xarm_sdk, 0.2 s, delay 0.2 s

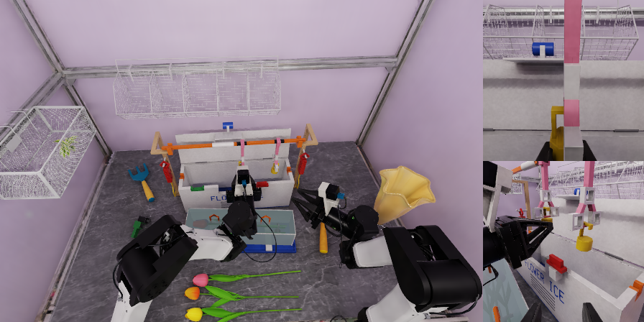R 344 -177 187, 62 78 9, 78 -62 0, 35. L 427 -12 213, 99 2 14, 2 -100 0, 21. Camera -62 11 809, 67 -3 -74, -5 -100 -1
right.set_servo_cartesian([344.2, -176.7, 186.8, 2.2, -84.7, -130.7])
right.set_gripper_position(324)
left.set_servo_cartesian([426.5, -11.7, 212.6, 1.5, -81.8, 179.4])
left.set_gripper_position(196)

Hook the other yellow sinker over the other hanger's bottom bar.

right.set_servo_cartesian([344.2, -176.7, 186.9, 1.9, -84.7, -130.5])
right.set_gripper_position(334)
left.set_servo_cartesian([425.4, -14.7, 210.1, -2.5, -82.0, 182.8])
left.set_gripper_position(0)
